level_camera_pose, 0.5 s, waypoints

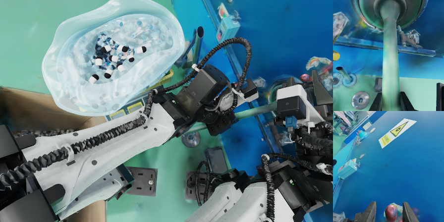R 259 294 160, 2 -10 99, 61 -78 -9, 32. L 170 447 130, 80 60 4, 25 -26 -93, 21. Camera 1071, -3 95 32, 100 4 0
R565574290502490599561422491032 L543612283580560504525474407021

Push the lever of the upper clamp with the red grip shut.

R567575291505490599562422489024 L543612283580561503524472407000
